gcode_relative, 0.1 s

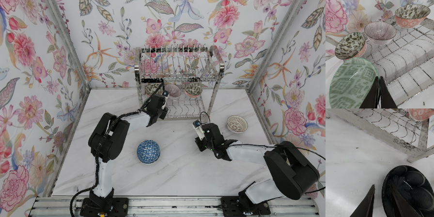R 319 -144 57, 68 21 -70, 47 -86 20, 32. L 490 59 106, 77 -22 -59, -42 -88 -21, 6. Camera -168 60 870, 65 -1 -76, -1 -100 0

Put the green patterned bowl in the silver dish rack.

T1 G91 G1 X0.0 Y0.0 Z0.0 A0.0 B0.0 C0.0 S27.4
T2 G91 G1 X0.2 Y-0.2 Z0.6 A-0.2 B-0.1 C0.1 S0.0
